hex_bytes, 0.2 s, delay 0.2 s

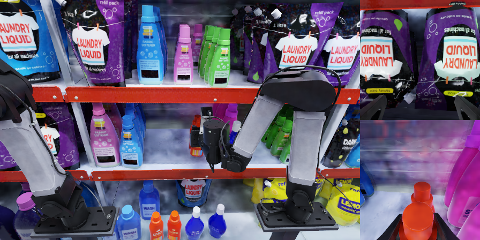R 80 379 614, -15 8 99, 99 1 15, 42. L -562 293 418, -1 56 83, -100 0 -1, 92. Camera 519, 1 49 87, 100 -1 0

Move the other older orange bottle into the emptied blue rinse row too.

8077FE8028048057F6FFF800800800800800800000
